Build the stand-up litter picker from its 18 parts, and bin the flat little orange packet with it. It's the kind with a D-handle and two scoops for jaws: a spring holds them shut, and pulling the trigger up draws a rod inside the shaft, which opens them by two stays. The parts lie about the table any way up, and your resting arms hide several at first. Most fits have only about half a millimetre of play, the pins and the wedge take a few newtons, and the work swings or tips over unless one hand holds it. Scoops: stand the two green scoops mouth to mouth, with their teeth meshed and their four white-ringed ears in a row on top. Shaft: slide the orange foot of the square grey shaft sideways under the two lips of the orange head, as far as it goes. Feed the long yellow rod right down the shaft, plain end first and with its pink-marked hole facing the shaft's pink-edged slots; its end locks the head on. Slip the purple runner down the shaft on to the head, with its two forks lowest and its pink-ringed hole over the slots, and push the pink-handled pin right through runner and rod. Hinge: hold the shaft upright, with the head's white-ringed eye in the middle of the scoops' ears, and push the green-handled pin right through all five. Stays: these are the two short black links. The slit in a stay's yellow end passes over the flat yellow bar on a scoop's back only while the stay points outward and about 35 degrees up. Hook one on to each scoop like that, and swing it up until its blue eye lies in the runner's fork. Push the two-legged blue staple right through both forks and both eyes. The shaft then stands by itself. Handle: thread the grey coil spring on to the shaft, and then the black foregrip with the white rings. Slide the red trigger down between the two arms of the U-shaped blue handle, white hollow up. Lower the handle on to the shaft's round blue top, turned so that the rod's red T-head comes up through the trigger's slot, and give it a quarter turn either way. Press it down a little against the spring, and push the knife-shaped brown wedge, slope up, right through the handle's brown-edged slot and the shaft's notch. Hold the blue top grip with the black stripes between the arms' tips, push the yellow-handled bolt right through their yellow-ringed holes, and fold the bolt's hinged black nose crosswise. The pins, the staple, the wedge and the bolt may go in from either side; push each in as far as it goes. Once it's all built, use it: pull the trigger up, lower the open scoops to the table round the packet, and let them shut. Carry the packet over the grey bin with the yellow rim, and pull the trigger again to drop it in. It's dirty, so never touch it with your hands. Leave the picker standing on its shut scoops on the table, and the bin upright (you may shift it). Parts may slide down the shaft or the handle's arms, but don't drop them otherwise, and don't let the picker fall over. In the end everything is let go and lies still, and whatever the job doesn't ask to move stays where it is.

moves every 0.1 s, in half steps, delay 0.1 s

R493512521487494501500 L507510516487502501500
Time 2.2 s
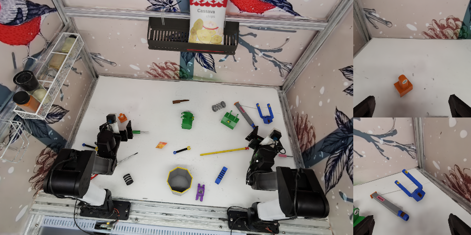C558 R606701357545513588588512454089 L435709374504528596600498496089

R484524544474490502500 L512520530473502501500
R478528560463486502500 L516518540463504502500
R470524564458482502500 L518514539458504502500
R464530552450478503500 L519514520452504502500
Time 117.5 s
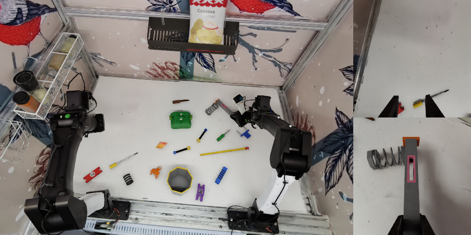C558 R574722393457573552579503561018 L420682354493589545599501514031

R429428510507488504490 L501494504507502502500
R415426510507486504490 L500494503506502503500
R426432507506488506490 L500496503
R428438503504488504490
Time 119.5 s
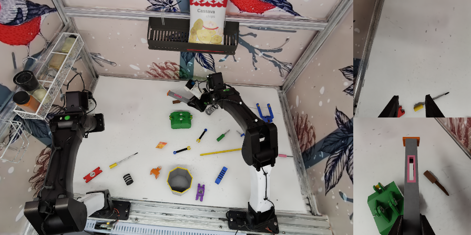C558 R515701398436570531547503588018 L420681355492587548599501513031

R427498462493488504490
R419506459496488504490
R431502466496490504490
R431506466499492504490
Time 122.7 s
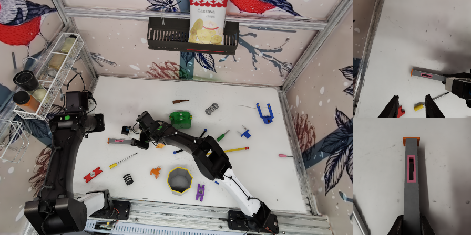C558 R447732357430571504507501600018 L420681355492587548599502513031

R486498508504506507490
R487504507503504506490
R490506504503504503490
R493506504
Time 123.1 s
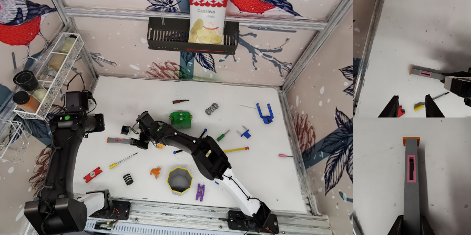C558 R447733358429570505507500600018 L420681355492587548599502513031

R493498504
R491492503
R491492503
R491492503
R494492503
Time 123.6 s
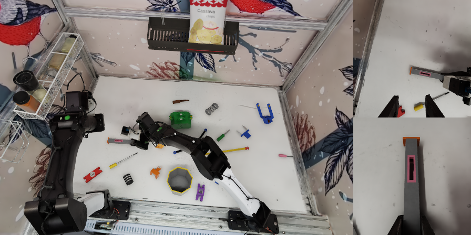C558 R447733358429571506508499600018 L420681355492587548599502513031

R494494503
R496494501
R497494500
R499496499
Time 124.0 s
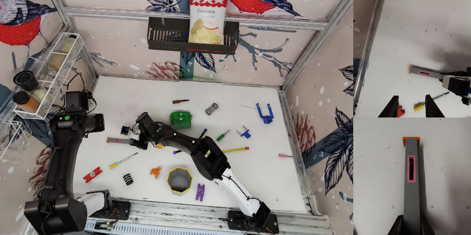C558 R446733358429570507509499600018 L420681355492587548599502513031

hold
hold
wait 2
R501498499500500500516
R501498499500500500516
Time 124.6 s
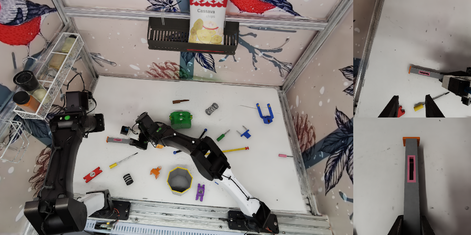C558 R446733358429570507509499600018 L420681355492587548599502513031

R501498499500500500514
hold
hold
hold
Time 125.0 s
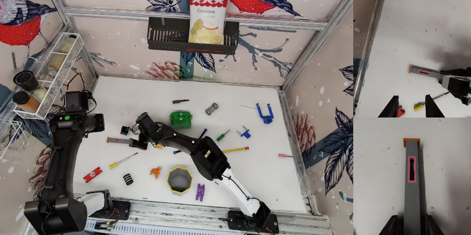C558 R446733358429570507509499600032 L420681355492587548599502513031

R500496500
R500496500
R500496500
R500496500
R500496500
R500496500
R500496500
R500496500
hold
R500496500
R500496500
R500496500
R500496500
R508480500
R517462500
R531444495500496500500
R540430492501494499500
R550442480506480492507
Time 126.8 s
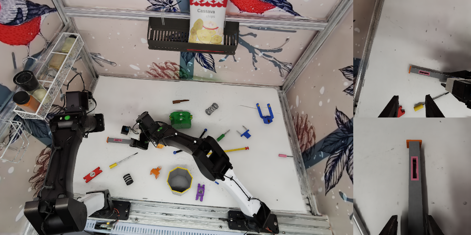C558 R448727356430571507509499600032 L420681355492587548599502513031

R554464467509466486507
R562492457509454480500
R568512449508450476500
R569516442508446473500
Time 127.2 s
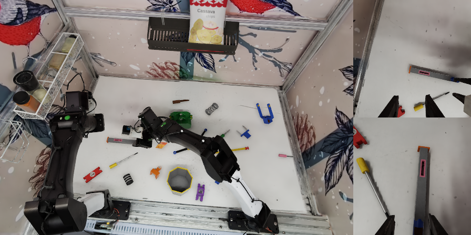C558 R454720352434575500493493599039 L420681355492587548599502513031

R568510441508446473500
R566502439508444476500
R563494442509444478500
R563488445510444479500
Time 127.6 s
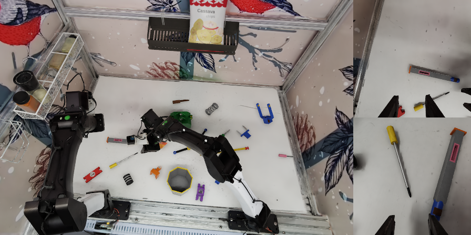C558 R464723343447584488468493594039 L420681355492587548599502513031

R562484449510444479500
R562482449510444479500
R562484446512444478500
R561488445509446478500
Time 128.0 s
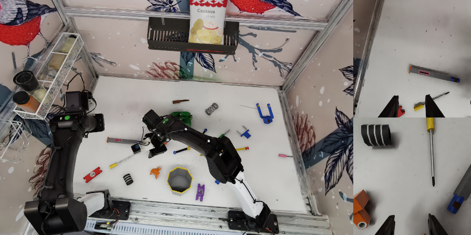C558 R471721337458589481445492583039 L420681355492587548599502513031

R558490447507452479500
R553492457506458480500
R540496473503470486500
R536496477502474487500
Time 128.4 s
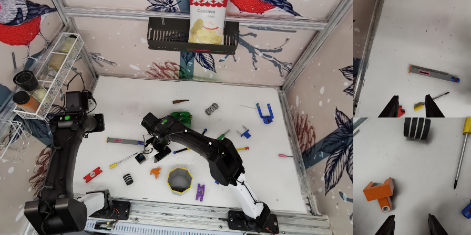C558 R477719331470593478430494571039 L420681355492587548599502513031

R533498479503478489500
R530496479503478489500
R529494478502480490500
R530496477500482489500
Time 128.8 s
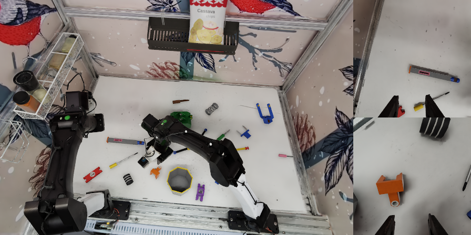C558 R479719329475594478424495564039 L420681355492587548599502513031

R532498475500482489500
R532500475499482487500
R529502478497486489500
R526506484496490490500
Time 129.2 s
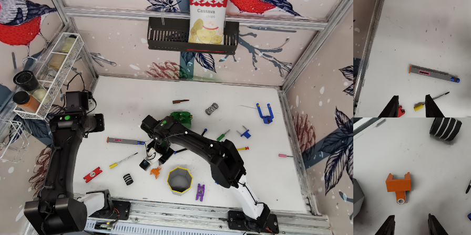C558 R481718327479595478420496560039 L420681355492587548599502513031

R521504488496492493500
R520504489496494493500
R519504488494494494500
R520504489494496494500
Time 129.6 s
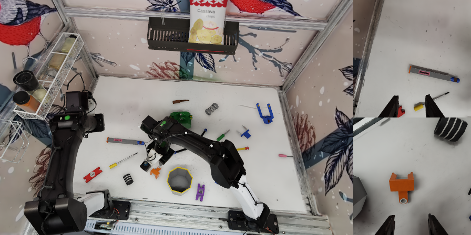C558 R482718327480595478419496558039 L420681355492587548599502513031

R516504490494496494500
R513502493
R506500497
hold
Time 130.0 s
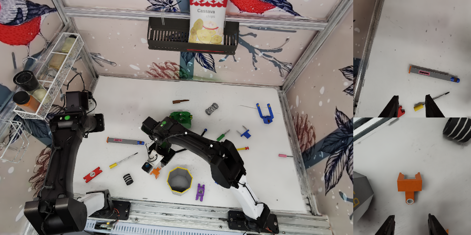C558 R484718325483595476418500557039 L420681355492587548599502513031

hold
hold
hold
hold
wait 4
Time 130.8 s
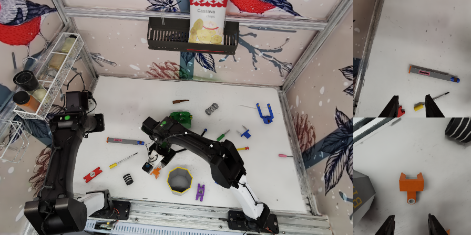C558 R484718325483595476417500557039 L420681355492587548599502513031

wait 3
R497520497
R494536497501500501500
R492552494
R495562491
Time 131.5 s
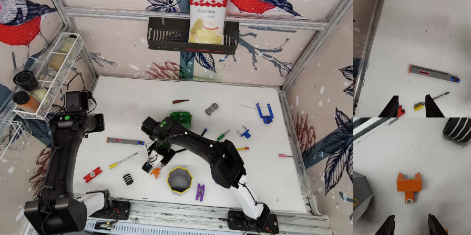C558 R484721325483595476417499556039 L420681355492587548599502513031

R492544494
R489542494
R487540493
R492546489
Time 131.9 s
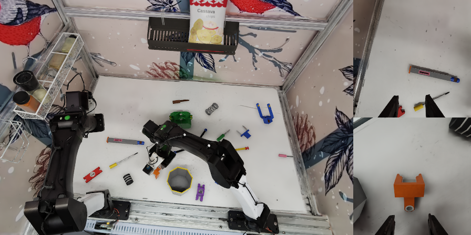C558 R483725325481595477417497556039 L420681355492587548599502513031

R495544489
R496544487
R496544487
R497548486496502496500
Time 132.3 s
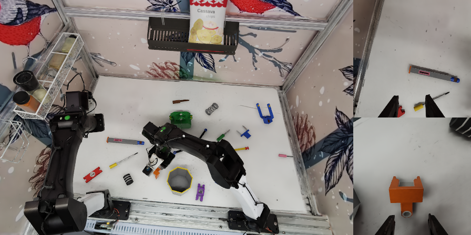C558 R482727325480595478417496556039 L420681355492587548599502513031

R499550484496502496500
R500548486494502494500
R500542486494500494500
R500536486496500496500
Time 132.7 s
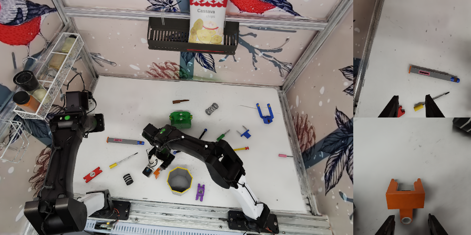C558 R482730325480595478418496556039 L420681355492587548599502513031

R499530487
R500526489
R502526487
R502524487496500496500
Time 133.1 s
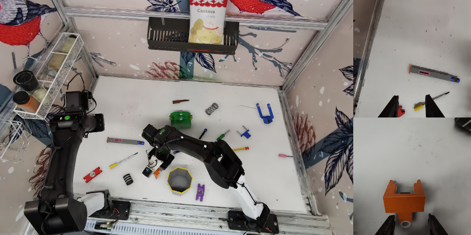C558 R481731325480595478417496556039 L420681355492587548599502513031

R503520492
R501510496
hold
hold
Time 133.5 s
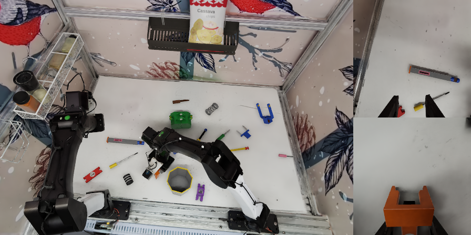C558 R482734323482595476417499556039 L420681355492587548599502513031

hold
R500498500500500500461
R500498500500500500461
R501498501500500500483
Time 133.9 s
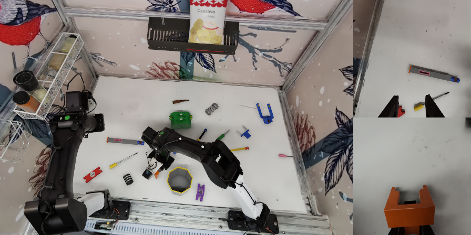C558 R482734323482595476417499556016 L420681355492587548599502513031

R501498501500500500485
R501498501500500500485
R500498500500500500485
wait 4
R501478499 L506510500494514506511
R504456499 L513520502488530511511
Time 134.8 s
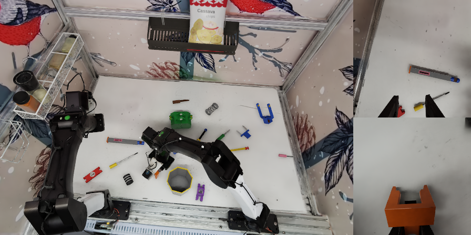C558 R482734323482595476417499556016 L420681355492587548599502513036

R510432504501506504490 L516530502483542514506
R512408513503512511490 L518534502480550517500
R528404526507524524490 L520534500481554518500
R545412532508534531490 L523532500481556518500
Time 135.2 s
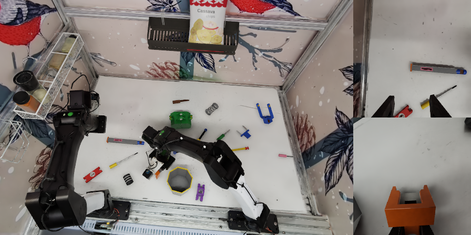C558 R484728323480595476419498559016 L421686356494591541599510493041

R556432538509540536490 L523530500481556518500
R544446546512542541490 L521532499481556518500
R534452547515542544490 L518530499481556518500
R529448550516542546490 L518528499481556518500
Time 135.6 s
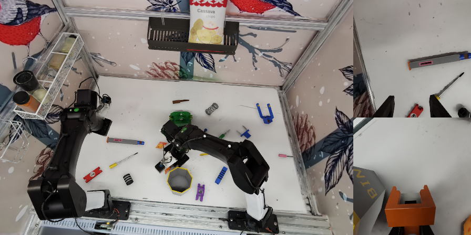C558 R498723325464592482435489575016 L424692356496594533593516466041

R527442554517542547490 L517528500480556519500
R529438559519542548490 L517528500480556519500
R530438557519542548490 L516524502483556519500
R534440556517542547490 L514520503483554519500
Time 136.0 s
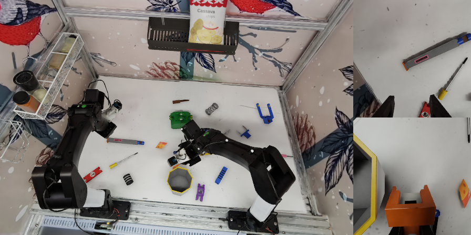C558 R507719330447585495456478587016 L427698356495597523579518441041

R534438556517542547490 L514520503483554519500
R534438556519542546490 L514520503483554519500
R537436556519542546490 L513522502481554518500
R539434555522540546490 L513522502481554518500
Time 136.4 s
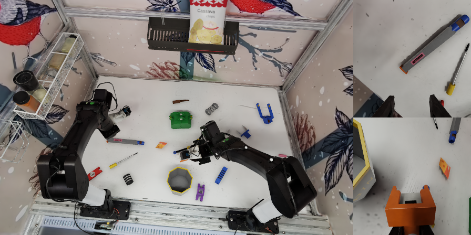C558 R517716335435575511482470594016 L429703357492598516560518422041

R541432557522540546490 L513522502480554519500
R543430556523540544490 L514524500480556519500
R544428557523542544490 L514522500480556519500
R548428556523542544490 L511522500480554519500
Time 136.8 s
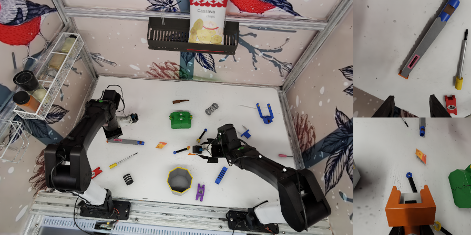C558 R526713340428563529508467594016 L432708358486599509535514407041

R551426556525542543490 L511522503480554519500
R551426556525542543490 L511522503480554519500
R553424555526540542490 L511524503478554518500
R555422555526542542490 L511524503478554518500
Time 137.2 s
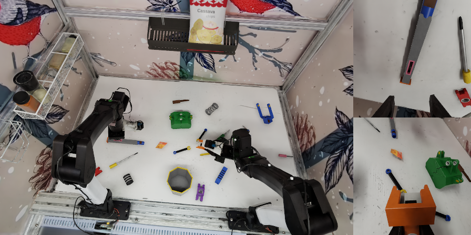C558 R536710345427550547535468588016 L434713358479598504509506401041

R560420554527542540490 L506514503484538512500
R561418552529542539490 L503502503491524508500
R563416551529544539490 L500494503496512504500
R565414551530544537490 L501492501499508501500
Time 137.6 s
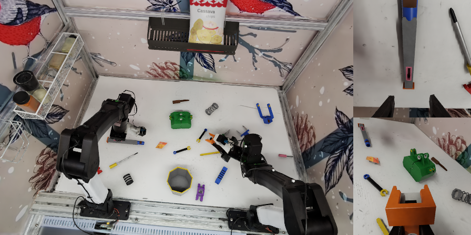C558 R546706350432537564558474577016 L435715359474597502495501400041

R568416551530546537490 L503494500
R575418552529548536490 L504494499
R578424550526550536490 L503494497
R581422550526552536490 L503496497
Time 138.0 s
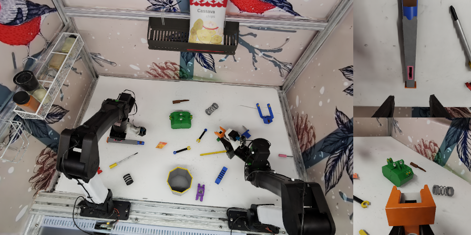C558 R555701355442523578576483562016 L435715359474597503492501400041

R561430538525540526490 L500498494
R559432532525538523490 L500500494
R559434529525536520490
R560440528524536522490
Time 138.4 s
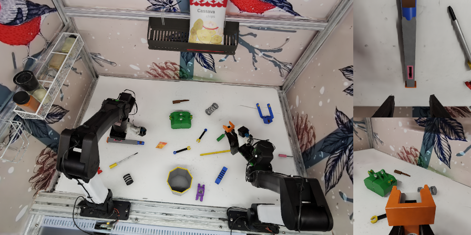C558 R562697359452515587587491549016 L435715359474597502492500400041

R549446522521530516490
R545448518521528513490
R544446516522526512490
R544448516521526510490
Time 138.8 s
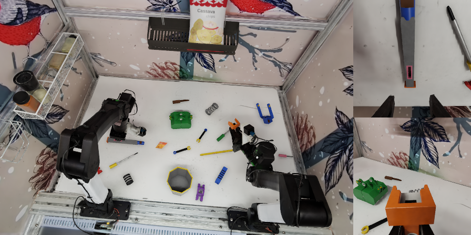C558 R566695361460510591591497540016 L435715359474596502492500400041

R542452515520524512490
R539452515520522509490
R538454513520522509490
R538452513520522509490
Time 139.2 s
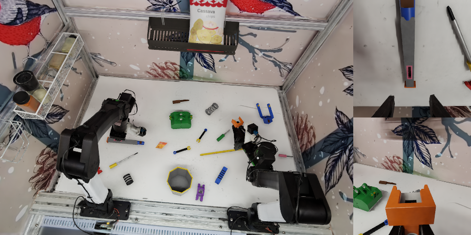C558 R570695363466508594594501534016 L435715359474596502492500400041

R534452512520520506490
R531454509520518503490
R525456506518514502490
R523456506518514502490
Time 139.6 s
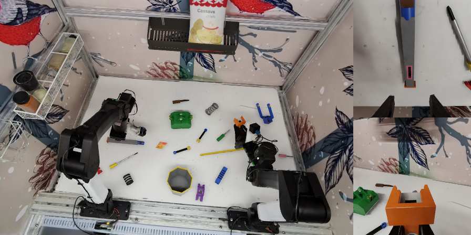C558 R571694363469507595595503531016 L435715359474596502492500400041

R521458507518512502490
R520458506518512499490
R515460505517510500490
R511468503513506499490
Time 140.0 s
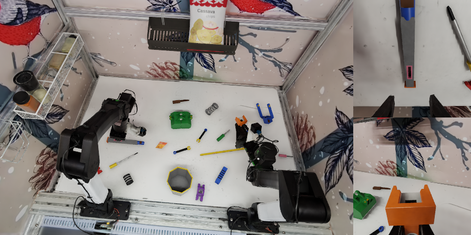C558 R573692364472504596596503528016 L435715359474596502492500400041

R507476502510504499490
R504482501507502499490
R500486500
R500492500
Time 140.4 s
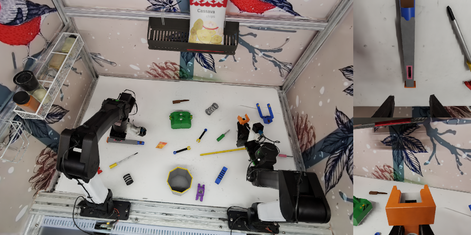C558 R574690364475500597597502525016 L435715359474596502492500400041

R499496501
hold
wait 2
L494518503
L491538505
